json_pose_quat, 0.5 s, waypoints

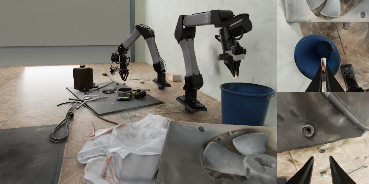R 256 -457 37, -2 -1 -100, 10 -99 1, 41. L -69 494 246, -11 36 -93, 92 -31 -23, 9. Camera 506 1255 410, -20 -94 -27, -98 21 0
{"right": {"position": [0.256, -0.457, 0.037], "rotation": [0.004, 0.999, 0.052, -0.010], "gripper": 0.041}, "left": {"position": [-0.069, 0.494, 0.246], "rotation": [0.183, -0.806, -0.560, -0.058], "gripper": 0.009}}

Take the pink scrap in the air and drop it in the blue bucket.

{"right": {"position": [0.257, -0.457, 0.037], "rotation": [0.002, 0.999, 0.052, -0.006], "gripper": 0.042}, "left": {"position": [-0.090, 0.499, 0.236], "rotation": [0.172, -0.796, -0.579, -0.044], "gripper": 0.000}}
